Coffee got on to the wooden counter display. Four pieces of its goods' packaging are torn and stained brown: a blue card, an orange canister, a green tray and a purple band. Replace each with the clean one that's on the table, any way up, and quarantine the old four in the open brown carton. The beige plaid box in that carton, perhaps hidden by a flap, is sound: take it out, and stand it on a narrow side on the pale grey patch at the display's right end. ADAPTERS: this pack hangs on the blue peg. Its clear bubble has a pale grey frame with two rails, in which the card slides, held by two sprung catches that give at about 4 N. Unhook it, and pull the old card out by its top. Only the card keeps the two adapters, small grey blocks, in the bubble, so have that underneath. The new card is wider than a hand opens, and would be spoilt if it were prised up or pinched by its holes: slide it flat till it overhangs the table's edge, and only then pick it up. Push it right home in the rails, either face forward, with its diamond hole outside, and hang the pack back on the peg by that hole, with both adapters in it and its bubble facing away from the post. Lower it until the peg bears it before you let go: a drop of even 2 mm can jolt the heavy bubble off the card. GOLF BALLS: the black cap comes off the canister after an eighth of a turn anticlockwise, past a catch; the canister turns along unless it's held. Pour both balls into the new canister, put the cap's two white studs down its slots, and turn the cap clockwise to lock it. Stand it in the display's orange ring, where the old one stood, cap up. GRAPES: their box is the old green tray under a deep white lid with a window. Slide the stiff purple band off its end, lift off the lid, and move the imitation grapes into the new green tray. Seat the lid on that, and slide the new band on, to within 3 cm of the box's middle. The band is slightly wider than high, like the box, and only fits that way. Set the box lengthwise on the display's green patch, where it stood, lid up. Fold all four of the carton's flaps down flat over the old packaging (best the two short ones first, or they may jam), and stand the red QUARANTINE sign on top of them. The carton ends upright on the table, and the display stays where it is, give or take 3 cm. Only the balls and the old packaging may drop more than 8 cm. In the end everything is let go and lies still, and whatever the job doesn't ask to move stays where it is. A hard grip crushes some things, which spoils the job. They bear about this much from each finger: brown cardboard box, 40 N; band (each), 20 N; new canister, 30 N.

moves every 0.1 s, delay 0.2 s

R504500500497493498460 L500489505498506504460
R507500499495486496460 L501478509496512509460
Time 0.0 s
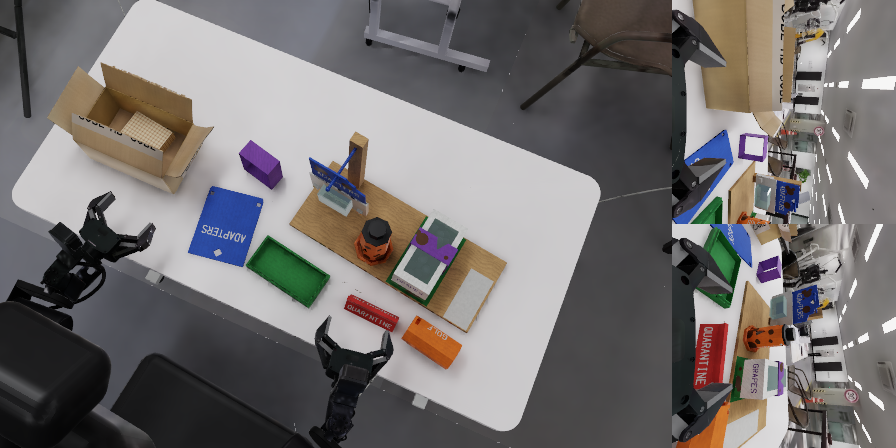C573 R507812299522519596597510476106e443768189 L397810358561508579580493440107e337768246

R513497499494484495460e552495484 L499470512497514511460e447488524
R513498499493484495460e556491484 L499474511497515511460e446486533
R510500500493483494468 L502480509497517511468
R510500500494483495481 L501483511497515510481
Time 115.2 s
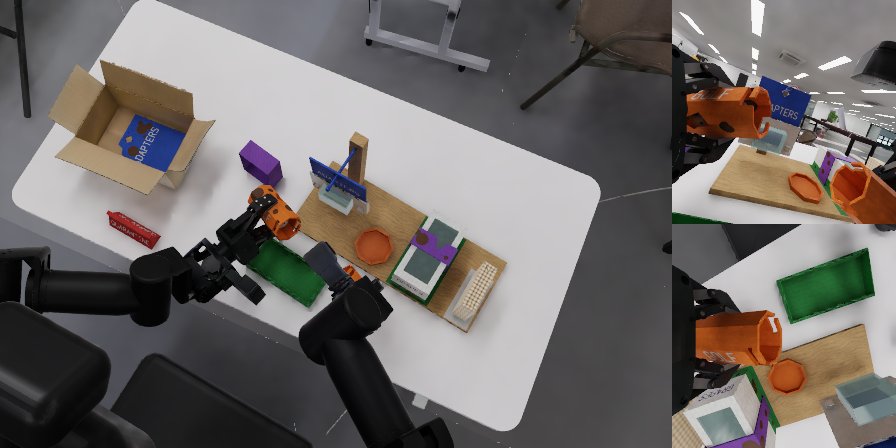C573 R507818309508596526579478558056e515738222 L468802352572501569522594475056e352768301

R479498509506503503504
R483497507504502503500
R484494511504503501500
R481494512504502502500
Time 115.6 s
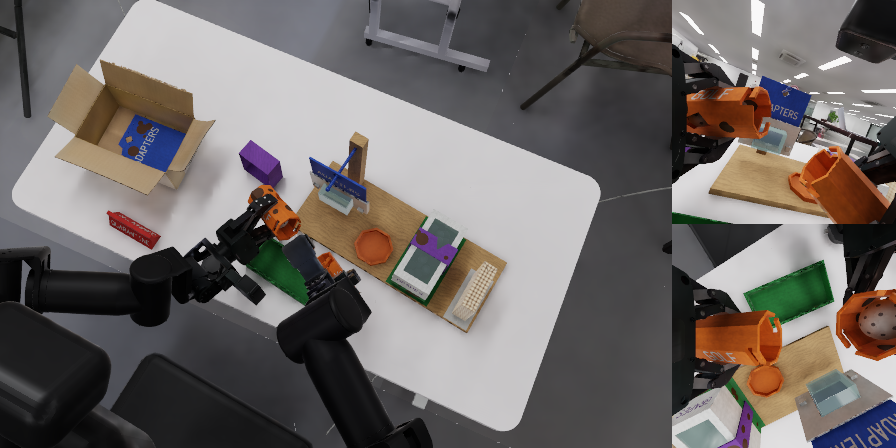C573 R496816314506593536583475550056e509746223 L468802352572501569522594475056e352768301

R484495509503501502500
R492497505
R490493510
R488488515
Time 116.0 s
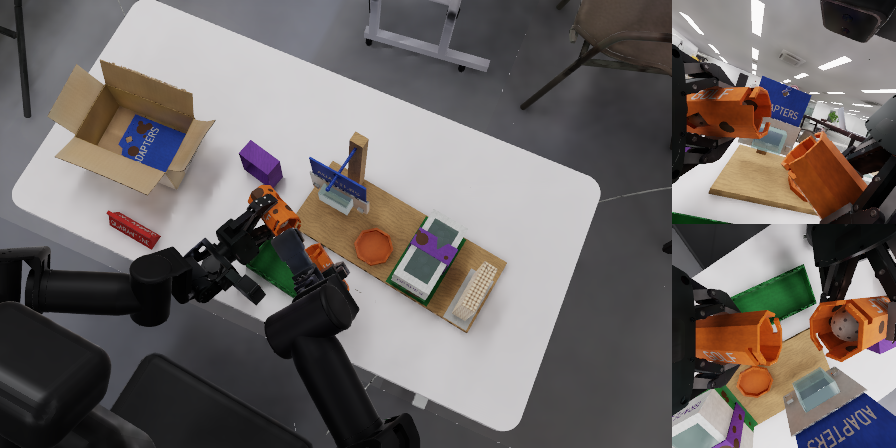C573 R490814318505592540585475546056e506750225 L468802352572501569522594475056e352768301

R491490513
R498496506
hold
hold
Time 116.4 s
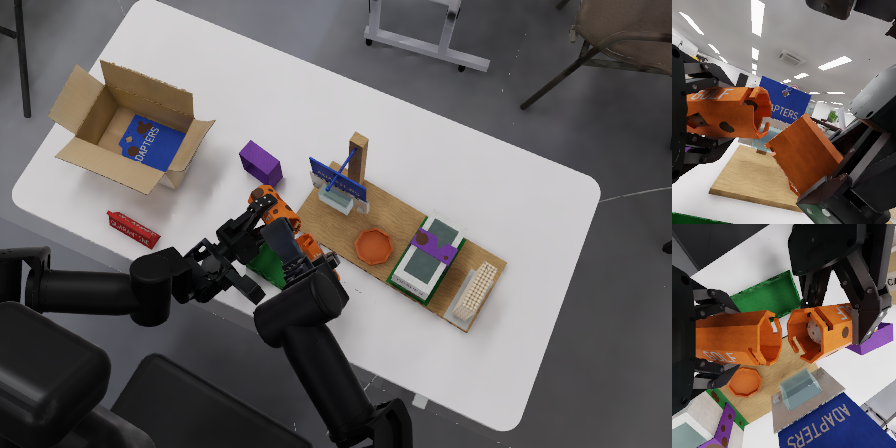C573 R486811322505591540585475546056e504750229 L468802352572501569522594475056e352768301

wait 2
R499497503 L500494499505500504490
R496495505 L500487498511500509490
R496496504 L502486497513500510490
R499499502 L503488496513500510490
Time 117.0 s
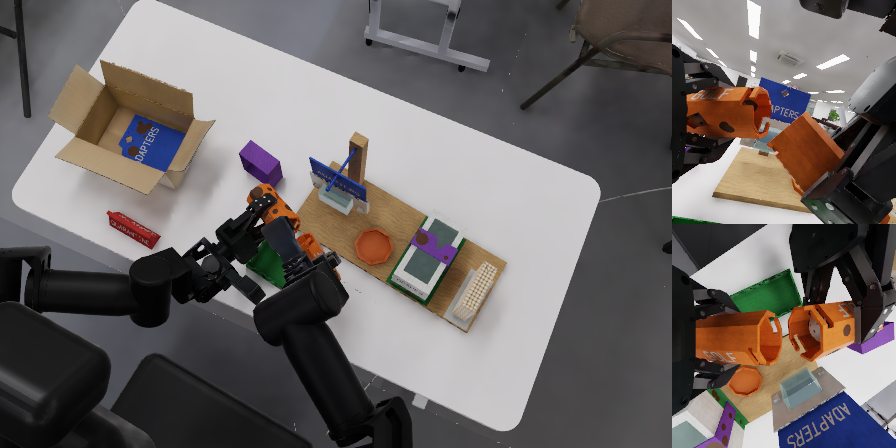C573 R486811323505591540585475546056e504750230 L467800352572501569518596480056e352768302

L503490495513500511490
L504490495513501511490
L505491495513501510490
L505491495514501510490
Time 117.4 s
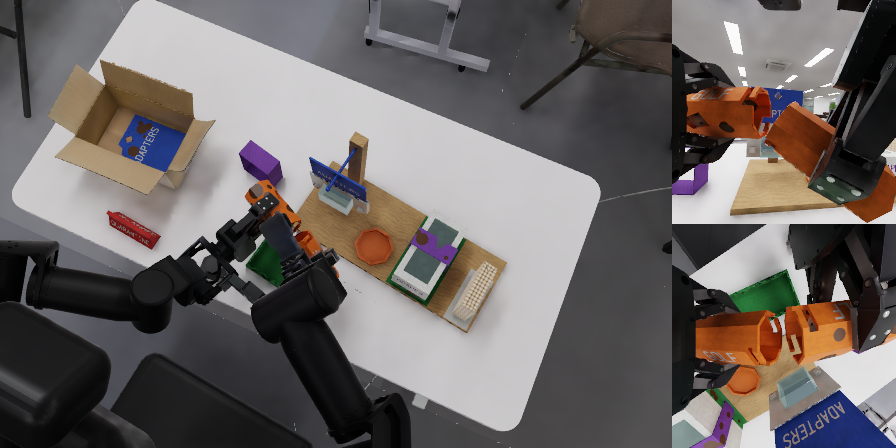C573 R486810324505591540585475546056e504750231 L468795351572499570502600500056e353766305

L506492494514501511490
L506492493513501511490
L506493494512500509490
Re505495500 L505495494511500508490
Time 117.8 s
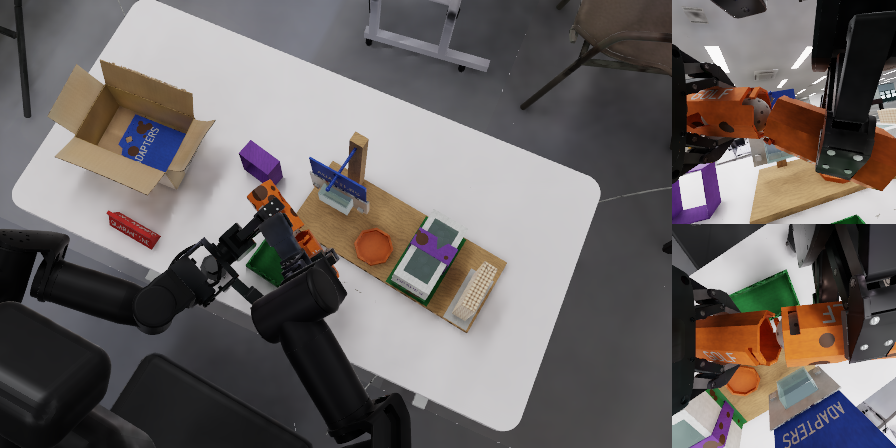C573 R486810324505591540585475546056e504750231 L469792349573496569486597520056e357764309

Re505495501 L505497495509501507490
R504498501 L504497496508501507490
L504496496509500508490
R499501499500501500490 L505496495509500507490e506499501
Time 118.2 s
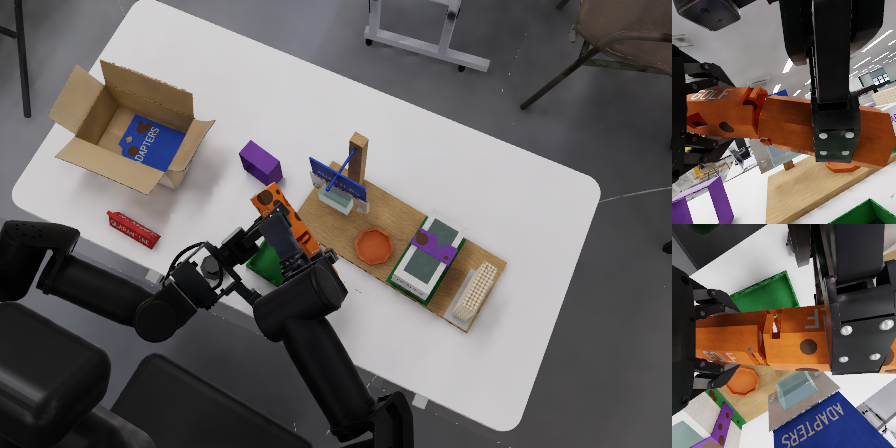C573 R486810324505591540585475546056e504749231 L471789347573494568476591535056e360762312

R499501499500501500504 L503499497505501504490e502501498
Re504496500 L499503500
Re504496500 L499502501
R504498501
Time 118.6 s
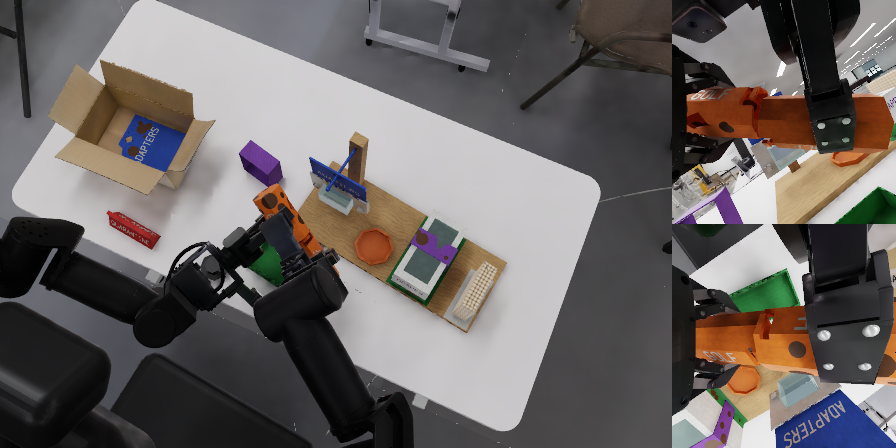C573 R485810324505591540585475546056e504749231 L472788346574493567470585543056e362761313

hold
hold
hold
hold
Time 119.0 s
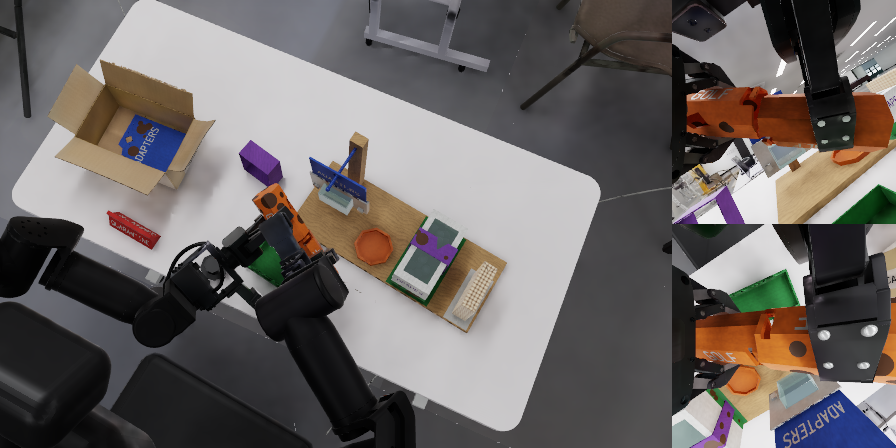C573 R486810324506591540585475546056e505749232 L472788346574493567469585543056e362761313

hold
hold
hold
R500501500500499500490 L493493509
